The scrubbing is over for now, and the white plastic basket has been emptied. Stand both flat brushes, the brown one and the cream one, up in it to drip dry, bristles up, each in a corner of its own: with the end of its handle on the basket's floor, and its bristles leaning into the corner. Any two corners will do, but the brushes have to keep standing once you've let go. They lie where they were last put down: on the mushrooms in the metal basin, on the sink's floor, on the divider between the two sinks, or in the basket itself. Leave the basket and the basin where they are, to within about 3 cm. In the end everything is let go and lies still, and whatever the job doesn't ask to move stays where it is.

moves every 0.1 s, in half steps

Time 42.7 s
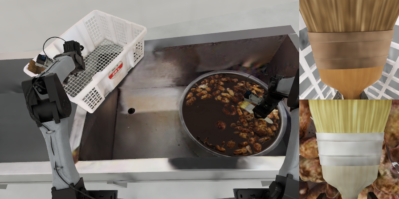C559 R616738354499600498577502564035 L360658379407537501500498600021

R500500500500500500460 L500496500501498501522
R500500500500500500477 L500496500501498501517
R500500500500500500482 L504496502
R500500500500500500482 L507496504
R500500500500500500482 L506496506
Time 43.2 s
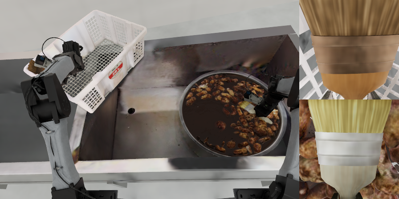C559 R616738354499600498577502564019 L359658379407537500499497600039

L504494504
L501496504
L508496503
L513494502
L527492502
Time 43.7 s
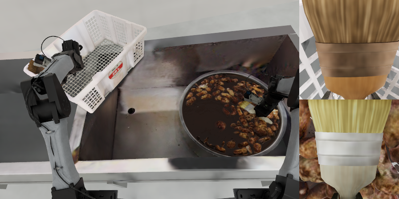C559 R616738354499600498577502564019 L359657378407537499498498600039

L540492504
R501490504 L551486507
R504482510 L556482510506502503500
R504470510 L555476508507500502500
R504464507 L552476508507500502500
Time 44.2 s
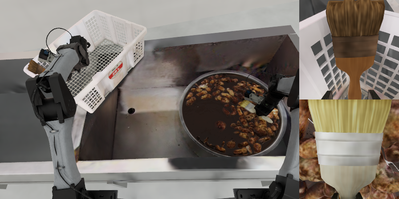C559 R616738355499600497577502564019 L369650378407537499499499600039

R501458501 L542478510508500503500
R501452504 L535490508
R501452504 L524508505
R503452509 L513522507
R504454513 L507536504
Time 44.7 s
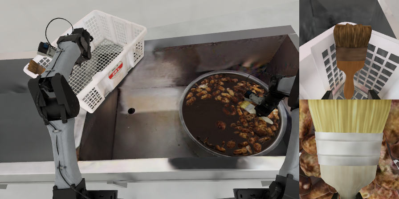C559 R616737353499600496577503564019 L373642379407536501499493600039

R504458510 L506540503492500500500
R504458510 L506540503492500500500
R505462514 L507542504492500500500
R504474513 L507538502492502500500
R500490503 L506522503
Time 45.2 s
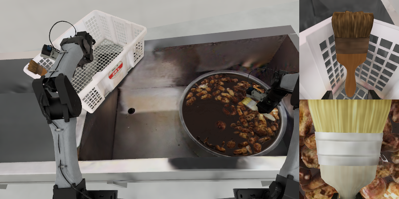C559 R617731356500600499577501564019 L374646379407536500498496600039

R497502494 L504506499
R496506493 L501504499
R497504497 L500504497
R499504499
R499504499
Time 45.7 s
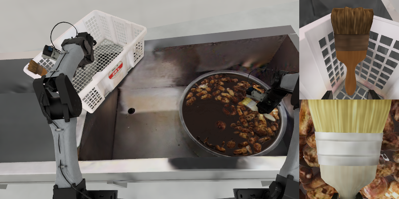C559 R616731355499600498577501564019 L374647379407536500499497600039

R499504499
R499504499 L500496500
L500496500
R499504499 L500496500
L500494500
L500494500
L500494500
R503490506 L513488502502504490506
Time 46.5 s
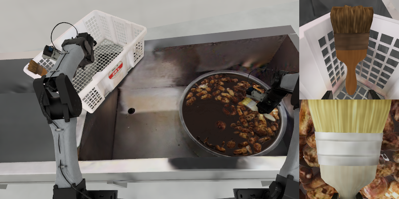C559 R616731355499600498577502564019 L374648379407536500499498600041

R505476514 L523482503501508480506
R499450520501498501490 L547466505500520465500
R496428534507496502490 L566446506503528451500
R457412538511486512490 L583424506506536445500
R418402545515476522490 L595422510509542442500
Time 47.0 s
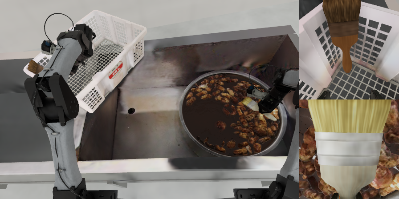C559 R613724353494600494575508565019 L384641379418555512512497599045

R379410535513466531490 L602432505506548442500
R351428523510460537490 L609444501501552443500
R345442514510460540490 L617448499501556446500
R348444509510462540490 L626446496503558448500
R354438512512464541490 L636446489503560451500
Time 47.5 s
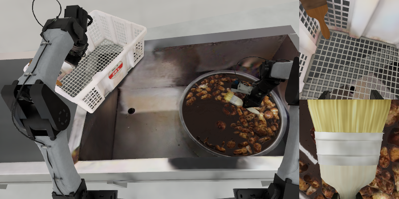C559 R587712355474596493555521581019 L405629379446577535540487591045

R354434515513464543490 L643446482504562452500
R351432517516464543490 L648454473503564453500
R351432515516464543490 L649462469501566455500
R348430512517464544490 L651472461497566456500
R350428513519464543490 L653480454495568457500
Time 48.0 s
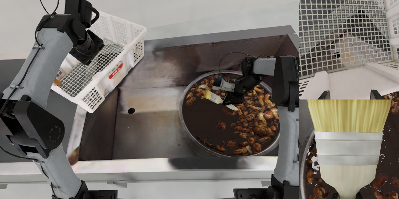C559 R560703356453588490530527592019 L432623373484586548567473570045

R350426516520466544490 L650492443493568457500
R350422519523466544490 L646498436490568457500
R349416522526468547490 L635506430487566457500
R351410523526468547490 L628512426486564456500
R351408520527468549490 L617524420483562453500
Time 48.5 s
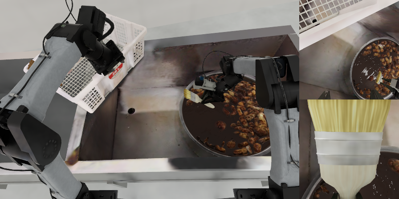C559 R533695356435575484503523597019 L456628361521590538582463544045

R348406517528468550490 L611532419480560450500
R348408509527468552490 L598536432484552454500
R351408506527468552490 L589536446488542459500
R367416505526472547490 L569524462492528469500
R384426503522474543490 L554516476495518477500
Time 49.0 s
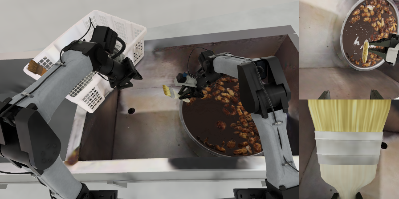C559 R509683356422560480481508598019 L470639351545587521582451528045

R411442499515480536490 L536502488498510483500
R429456501512484530490 L524496491498508486500
R455478499505490520490 L516494493497506489500
R470488501504492513490 L514494495497504489500
R477496502501494510490 L511494495497504491500
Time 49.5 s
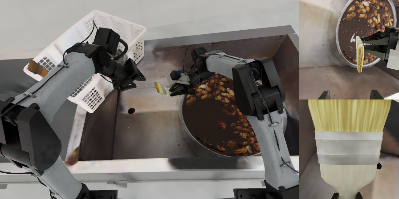C559 R499675357416550478473497596019 L473640350549585519581447525045

R480500499501496507490 L511494495497504491500
R482506498498496507490 L510494496499502493500
R483510494497496506490 L506496497
R485510495
R489506497
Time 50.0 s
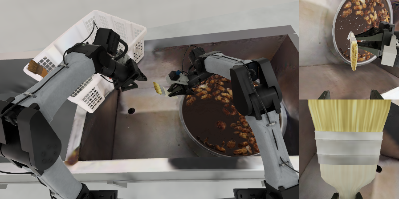C559 R497675356416548477472497596019 L474639349552583518580445524045

R493498501
R498496504
R500498503
hold
hold
